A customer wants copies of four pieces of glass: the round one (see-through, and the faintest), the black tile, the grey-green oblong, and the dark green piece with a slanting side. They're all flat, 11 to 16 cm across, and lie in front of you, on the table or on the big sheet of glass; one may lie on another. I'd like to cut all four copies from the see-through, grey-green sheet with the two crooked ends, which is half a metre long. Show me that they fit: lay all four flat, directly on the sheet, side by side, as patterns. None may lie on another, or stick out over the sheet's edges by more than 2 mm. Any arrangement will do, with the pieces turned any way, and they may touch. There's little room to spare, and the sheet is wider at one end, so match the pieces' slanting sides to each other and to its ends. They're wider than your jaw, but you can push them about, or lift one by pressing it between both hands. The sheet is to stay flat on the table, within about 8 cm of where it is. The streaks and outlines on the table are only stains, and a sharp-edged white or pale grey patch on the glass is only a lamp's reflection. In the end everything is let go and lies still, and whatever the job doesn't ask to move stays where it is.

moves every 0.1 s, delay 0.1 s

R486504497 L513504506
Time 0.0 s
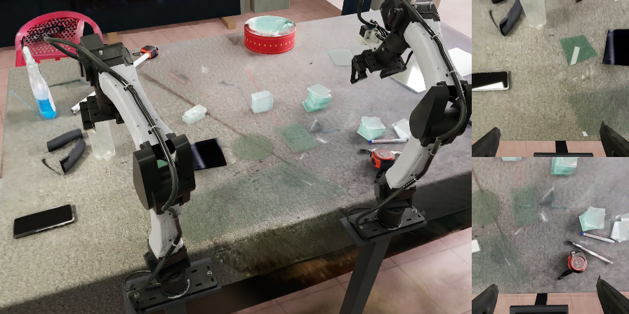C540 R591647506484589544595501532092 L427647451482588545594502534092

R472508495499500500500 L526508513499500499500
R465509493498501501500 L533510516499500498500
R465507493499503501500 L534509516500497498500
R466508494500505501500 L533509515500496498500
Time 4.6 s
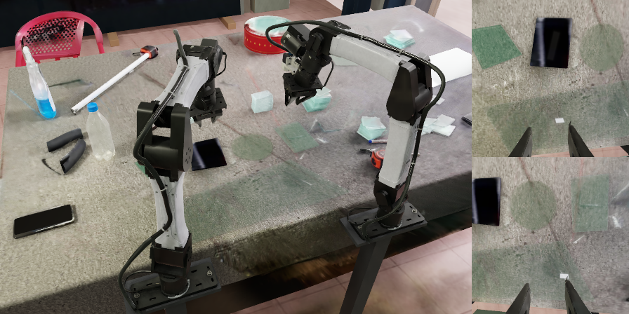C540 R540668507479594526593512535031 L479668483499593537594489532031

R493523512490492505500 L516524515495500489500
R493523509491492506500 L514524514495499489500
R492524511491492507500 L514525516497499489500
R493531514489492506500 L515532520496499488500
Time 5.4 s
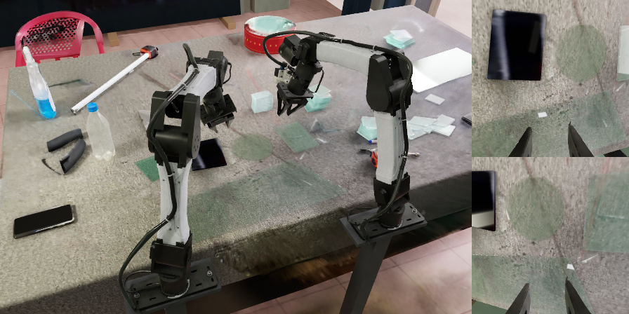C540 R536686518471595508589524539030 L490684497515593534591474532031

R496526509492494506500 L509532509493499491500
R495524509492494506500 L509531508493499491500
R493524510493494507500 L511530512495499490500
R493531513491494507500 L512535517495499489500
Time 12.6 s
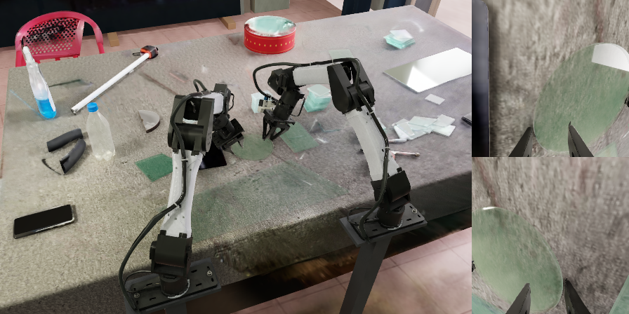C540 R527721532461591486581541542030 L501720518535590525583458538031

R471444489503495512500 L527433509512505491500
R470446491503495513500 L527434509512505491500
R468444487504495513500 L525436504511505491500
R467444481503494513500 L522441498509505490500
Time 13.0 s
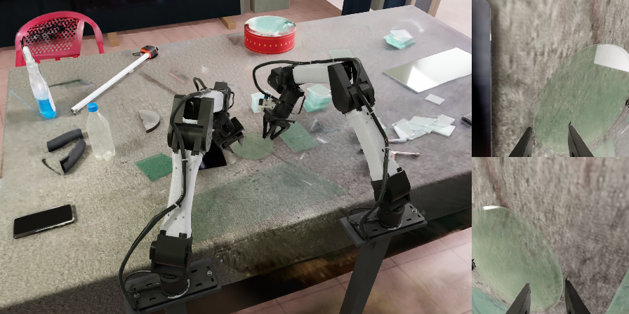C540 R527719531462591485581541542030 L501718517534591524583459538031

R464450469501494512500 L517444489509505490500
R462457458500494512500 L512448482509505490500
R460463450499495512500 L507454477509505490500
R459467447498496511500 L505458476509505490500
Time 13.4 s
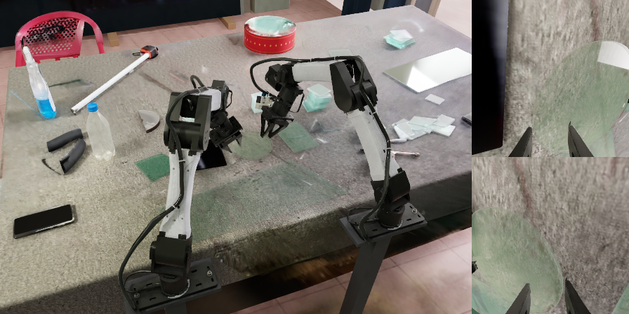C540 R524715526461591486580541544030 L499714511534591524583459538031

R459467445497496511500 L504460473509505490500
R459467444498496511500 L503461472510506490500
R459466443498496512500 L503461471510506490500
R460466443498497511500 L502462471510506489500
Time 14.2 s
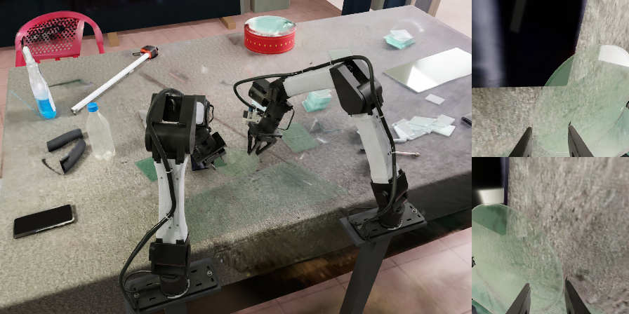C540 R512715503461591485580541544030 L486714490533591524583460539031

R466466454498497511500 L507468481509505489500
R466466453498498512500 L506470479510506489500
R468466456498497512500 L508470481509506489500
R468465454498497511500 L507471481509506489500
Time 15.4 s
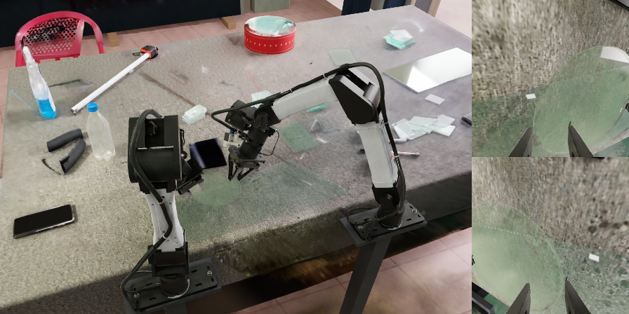C540 R497714473461591485579541545030 L471714460533591524583460539031

R470466460498498511500 L508480483508506489500
R467467459497498511500 L506480481508506489500
R463470454497498511500 L504481475508505489500
R461473454497498510500 L502482477509505490500
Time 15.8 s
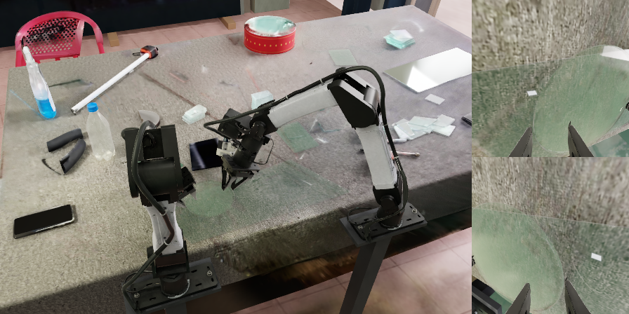C540 R492714464461591485579542545030 L466714450533592523583460540031

R462472458497499510500 L504483481509505490500
R463473461498499510500 L504483483509505490500
R473483471498499508500 L509491492508505490500
R482493481498499506500 L513498501507505490500
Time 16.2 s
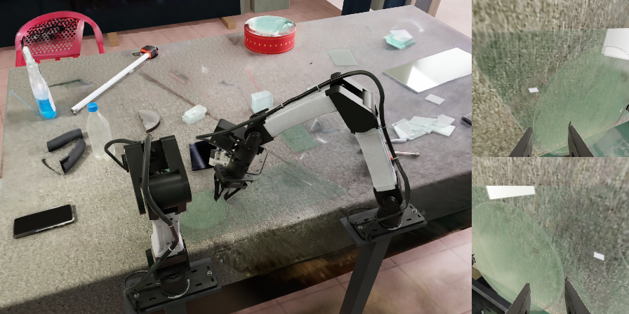C540 R488714453461591485579542545030 L462714440534592522582460541031

R485497488497499506500 L516501506507504490500
R486498489498499506500 L516502507506503490500
R488497488497498506500 L515500506506502490500
R488497489497498506500 L515499507506502490500
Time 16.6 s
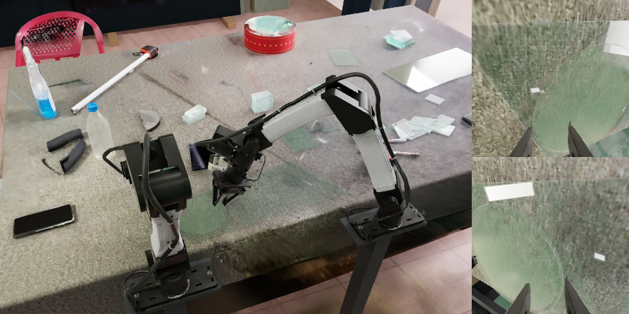C540 R487718453461591487580541544030 L461719439534592521583461538031

R488496489498498506500 L514497507506502491500
R489496489497497505500 L514498506505501491500
R489494488497497505500 L515497505505501491500
R489494488497497505500 L515497505504502491500
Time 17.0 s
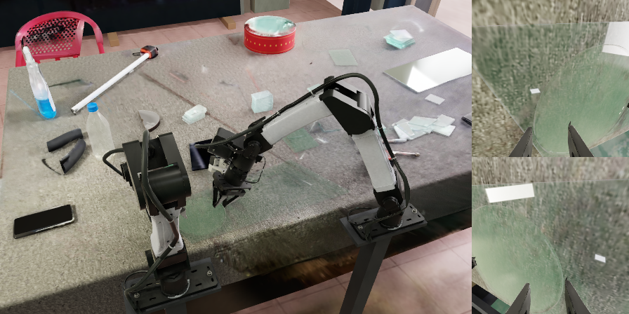C540 R487720453460591487580541544030 L461720440534591522583460538031

R493498493498499503500 L512499503503501493500
R498503499499500501500 L509502501502501495500
R501505504499502499500 L504503499501499497500
R505507510500503497500 L498504498500498499500
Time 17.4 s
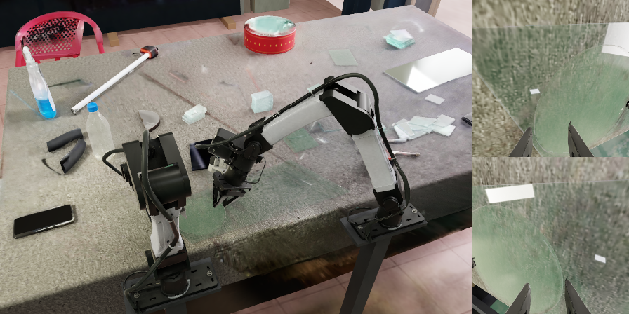C540 R487720453460591488580541544030 L461720440534591522583460538031

R505507510500503497500 L497504498500497499500
R505507510500503497500 L498504497500497499500
R500493510500503500500 L495495503502498501500
R496479510501503503500 L492485508505498502500
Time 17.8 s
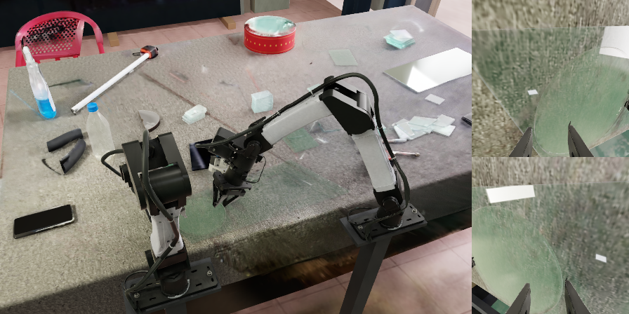C540 R487720454460591487580542543030 L461720440535590524582458539031

R495467511502503504500 L491478508505498503500
R494456512502503505500 L490471508505497503500
R493456509502502506500 L491470508506499502500
R492458507501501507500 L492475507505500502500
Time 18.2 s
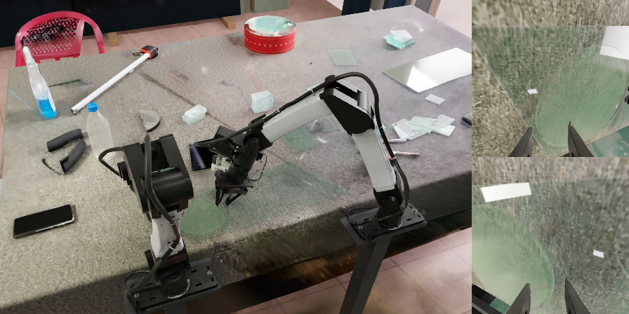C540 R489719454463592486582539541030 L460717439534591524582459541031

R494464505500500506500 L494479504504501501500
R496469503500500505500 L495480504504502501500
R496470503499500506500 L495480504504502500500
R496470501499499506500 L495480505504502500500
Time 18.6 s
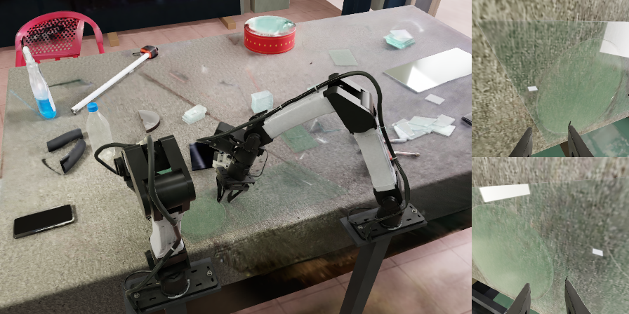C540 R490717455465592486583538541030 L459714438536591521582459541031

R496470501499499506500 L495482507505501501500
R495471502500499506500 L496485509506501501500
R493472503500499507500 L497486508506500501500
R493472503500499507500 L497487508505500501500
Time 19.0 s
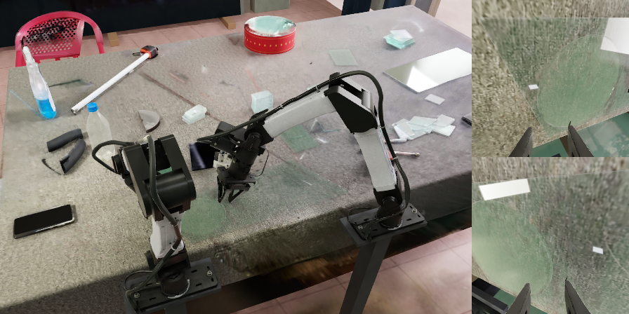C540 R491716454465592485583538540030 L459712437536591520582459539031

R493472503501499507500 L497487508505499501500
R493472503501499507500 L497487508505499501500
R493475503501499506500 L497489507505499500500
R494483503501499504500 L499492505503499500500
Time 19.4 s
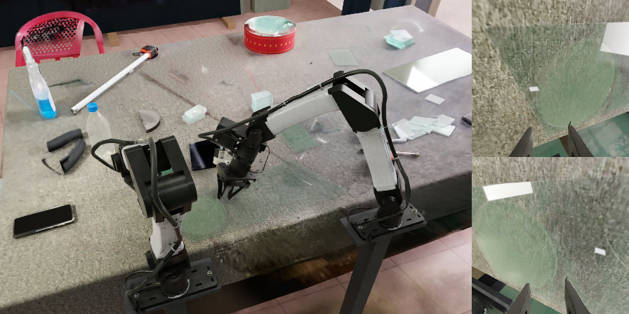C540 R490712455462591485582541540030 L458711438535591522583459538031

R497493501 L501496502
L502498501
L502499501
hold
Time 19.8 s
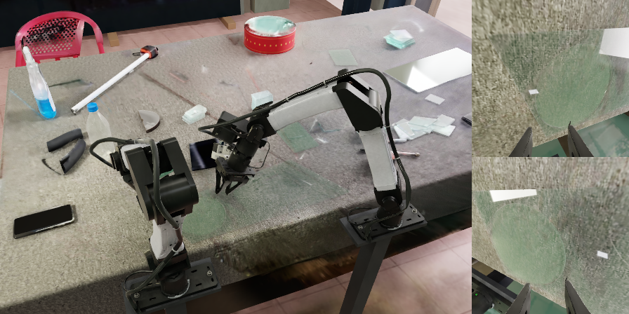C540 R489709455460590485580543541030 L458709439535591524583458538031

hold
R500501512500502500500 L501500515500502499500
R500501525500503500500 L501500530500504500500
R500502535500504500500 L503502540499505499500
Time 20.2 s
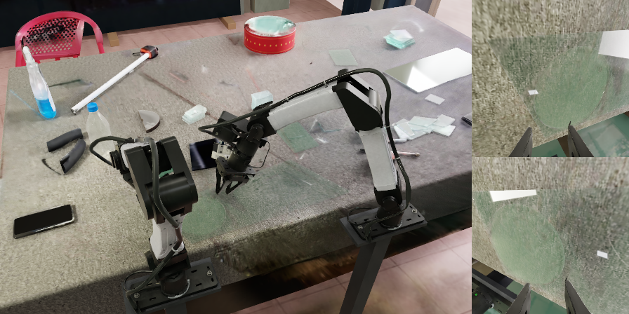C540 R489709457459590485581543541030 L458709441535590524583458537031

R499504526 L503504528499503499500
R500510523499502498500 L504505528499503499500
R501514525499502497500 L504505533499504500500
R501517532498503497500 L504505543499506500500
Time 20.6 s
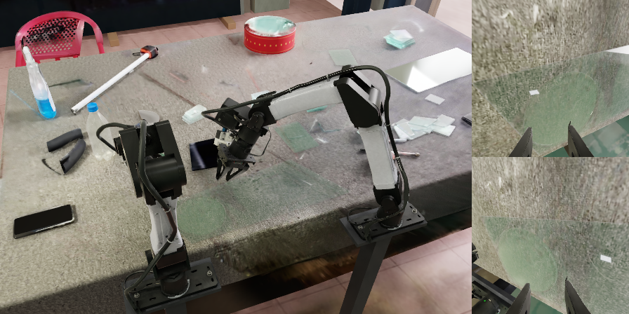C540 R489705467456589488581545537030 L458708452537590523584457533031

R502519524498502496500 L503505529499504500500
R502520523498502496500 L503506529499504500500
R501519525498502496500 L504506533499504500500
R500519532498503497500 L505507542498505500500
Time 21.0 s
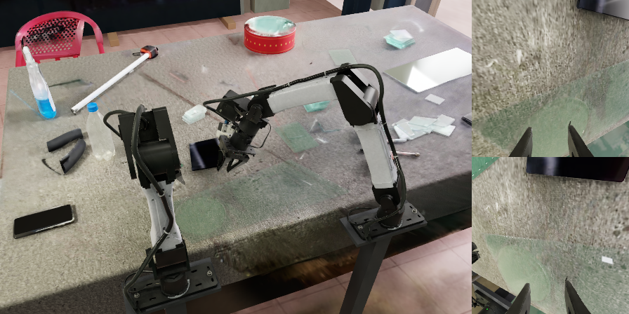C540 R489705476456589490583545534030 L458708464538590521586457528031

R501519525499502497500 L504508527498504500500
R501520524498502496500 L504508527498504500500
R501520525498502496500 L505508530498505500500
R500521532498503497500 L506509540498506500500
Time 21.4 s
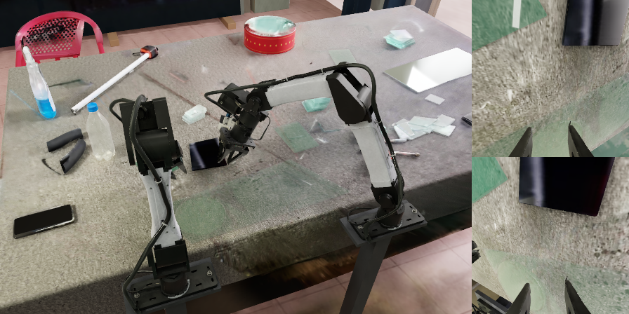C540 R489706486456589491584545531030 L459708476538590520587457524031

R502521524498502496500 L506510526497505500500
R501521524498502496500 L506510526498505500500
R500521526498502497500 L506510530498506500500
R499522532498503497500 L506511539499508500500
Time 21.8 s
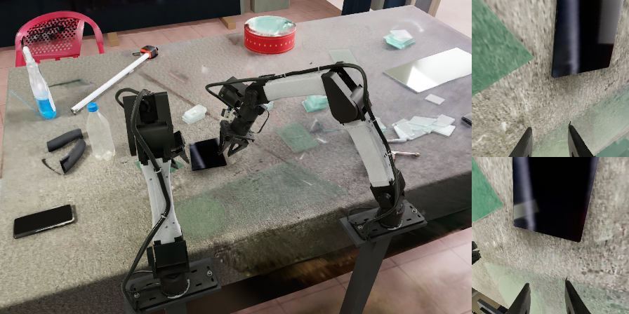C540 R489706496456589493585544528030 L459708487539590518588457521031

R503523524497502497500 L506512526498507500500
R502523524497502497500 L506513526498507500500
R500522524497502497500 L507511530498507500500
R499522528498502497500 L507513535500508500500
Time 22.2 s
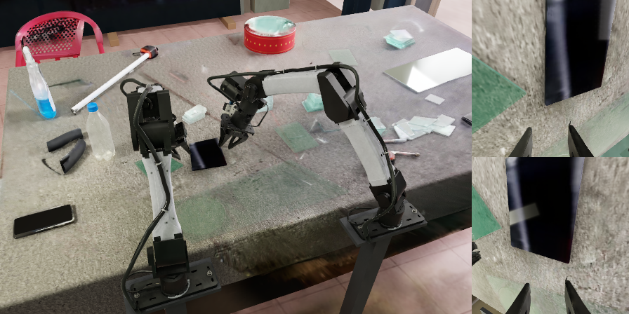C540 R490707506455589495586544525030 L460709499540590516589457517031

R501523524497502497500 L508514527499507500500
R499530516497502496500 L507520518498505500500
R497534509497501496500 L506524512498503500500
R497535504496500495500 L506525507497502500500
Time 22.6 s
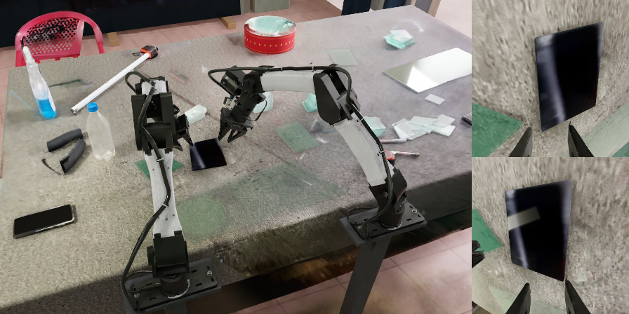C540 R489708514455589496587544522030 L461710508541590515590457512031

R498534503496500495500 L506525504497502500500
R498531503497500496500 L506522505
R498530504497501496500 L506521505
R500528503497501496500 L505519505
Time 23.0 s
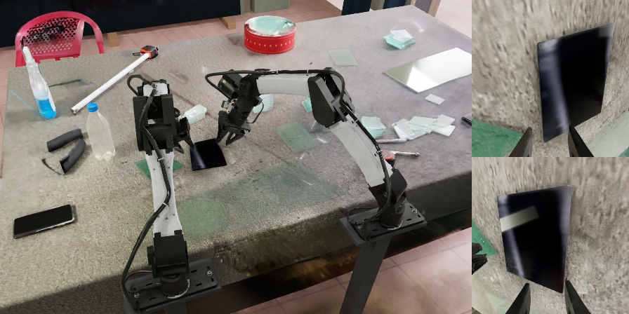C540 R488712515456590495587544522030 L461714510541590514590457512031

R501529502497501496500 L505519504
R501530502497501496500 L505520505498500501500
R501528503497501496500 L505519504
R501528503497501496500 L505519503
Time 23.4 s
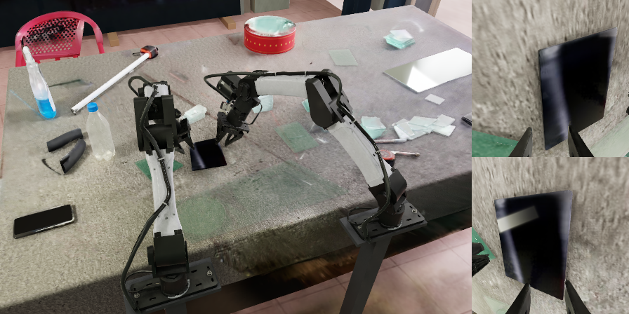C540 R487714516457590495587543522030 L462715511541590514590457512031

R502527502497501496500 L504518503
R503526501497501496500 L504517503
R504525500497501496500 L504516502
R504524499497501496500 L503515501
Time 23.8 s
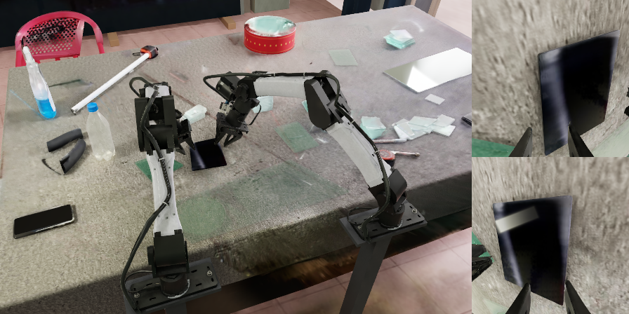C540 R486714517457590495587543522030 L462716512541590514590457512031

R504524499497501496500 L503515501
R503521499497501496500 L503515501
R502513500 L503515501
R501504501 L503513499
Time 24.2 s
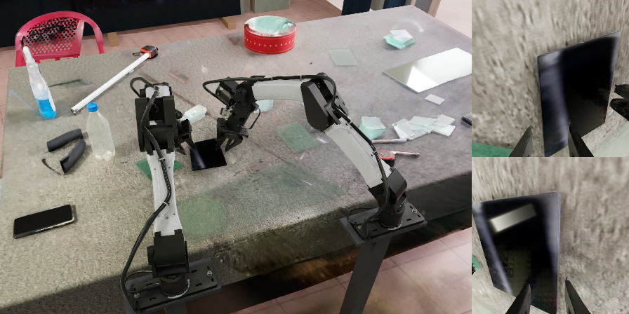C540 R487720516460591493589541520030 L462717512541590514590457512031

R500498502 L501508499
R500498501 L499503500
R499498501 L498502499
R499498501 L499502499
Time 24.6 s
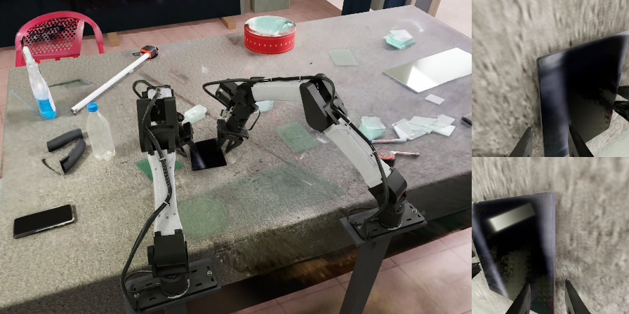C540 R487721517460591492589541520030 L463720512541590512590458512031

hold
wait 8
R497502498501499501500 L504503499499501500500
R493503497503498501500 L508504499499502501500
R492504496503498501500 L509504500
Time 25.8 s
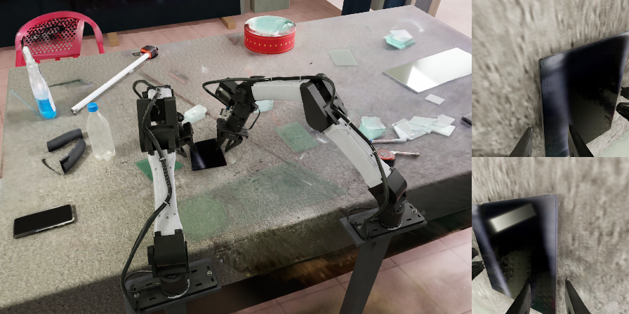C540 R487720517459591493589541520030 L463720512540591512590459512031

R494504496 L508503500500502501500
R493505491501497500500 L508502500500502500500
R491504487501496500500 L509501500500503500500
R489504485500496501500 L512501499500503499500
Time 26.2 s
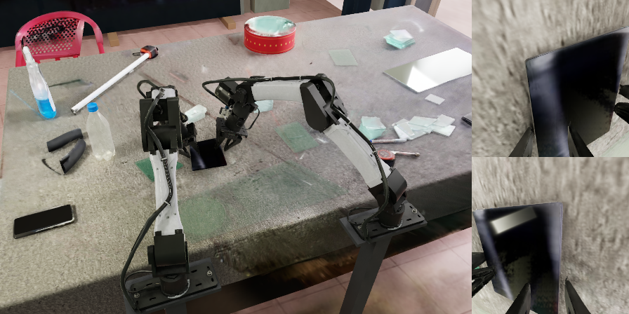C540 R486720518459591495589542521030 L465721512540591511591459511031

R489504485500496501500 L515500500500504499500
R490503488499496502500 L514500500500503497500
R490503488499496502500 L514499500500503496500
R483482490501496507500 L519482505504503494500
R476462490502495512500 L523464510508504492500
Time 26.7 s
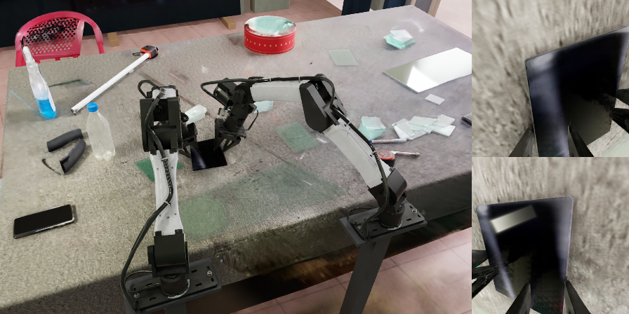C540 R485720517459591495588542522030 L466721512540591511591459510031

R475447488503494513500 L526453510509505491500
R477435486503494514500 L524442510511504492500
R486445481502494510500 L519449502508503493500
R493455477500494507500 L516456494506502495500
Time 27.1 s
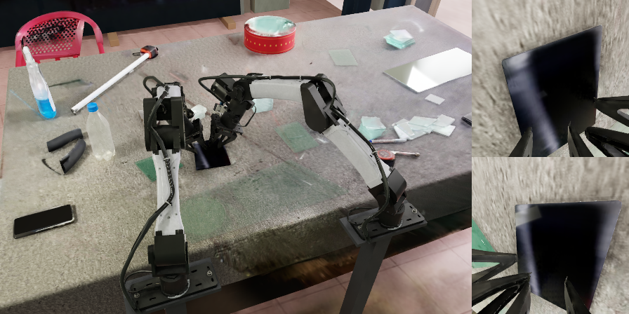C540 R481714516453588494585546524030 L472716513545589512589454506031

R500463471500494506500 L517462486506500496500
R505471465500494506500 L519468477505499496500
R511477460501494505500 L521473472504498497500
R513479457501493505500 L521476469504497497500
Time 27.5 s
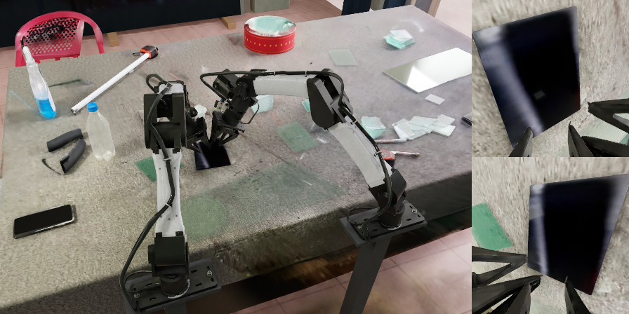C540 R483708510452587493584548526030 L476712507546588513588453506031

R516482455500493505500 L523478466503497497500
R517484454500493505500 L523480463503496497500
R518485453500493504500 L523481463503496497500
R519486453500493504500 L522482462502495498500
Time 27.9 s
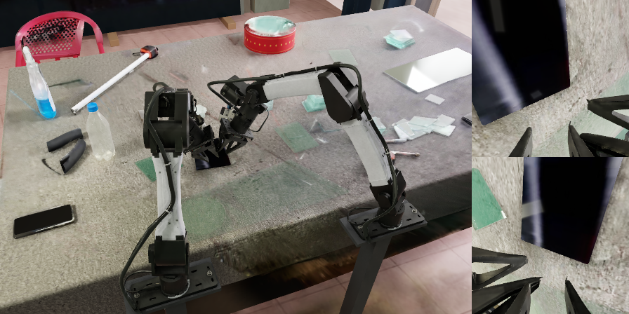C540 R489708498452587491582548530030 L483711495547587515587452508031

R512486464500494504500 L515482475502496498500
R513487465500494504500 L515483475503496498500
R516489462500494504500 L516486473504495499500
R514489465500494504500 L514486475502496499500
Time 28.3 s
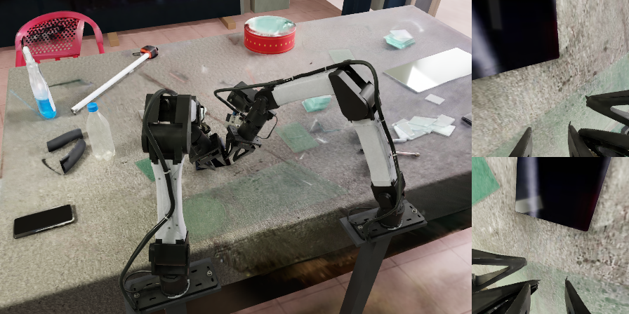C540 R495708489452587489581548533030 L488711484547587516586451511031

R514487464500494504500 L514485474502496499500
R516489462500495505500 L514488473503495499500
R513490467500495504500 L512488477502496499500
R514490466500495504500 L513487477502496500500
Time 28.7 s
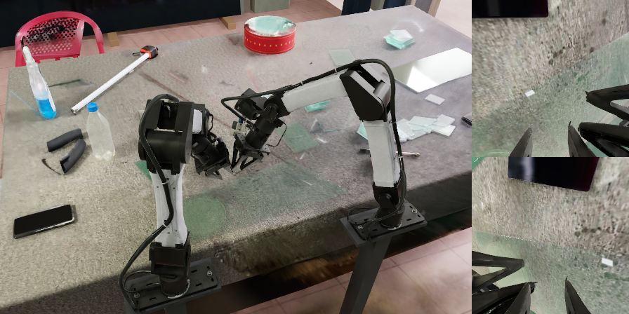C540 R500708479453587487580549536030 L494710474547586517586450513031

R516492465500496504500 L513489475503495500500
R521493460499495503500 L516490469503495500500
R520492460500495503500 L516489470502494499500
R518493465500496503500 L513490474502494499500
